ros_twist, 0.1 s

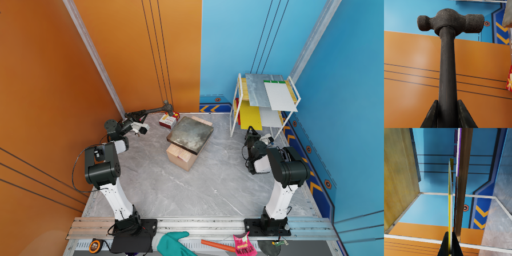R 471 -300 168, 99 -10 8, 8 -3 -100, 2. L 501 294 270, 69 -71 14, 3 -17 -99, 21. Camera -108 28 879, 63 1 -77, 0 -100 -1

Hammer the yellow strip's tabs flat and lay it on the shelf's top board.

right_twist: {linear: {x: 0.000, y: 0.000, z: 0.000}, angular: {x: -0.01, y: 0.02, z: -0.02}}
right_gripper: {position: 0.000}
left_twist: {linear: {x: 0.000, y: 0.000, z: 0.000}, angular: {x: 0.00, y: 0.00, z: 0.00}}
left_gripper: {position: 0.000}
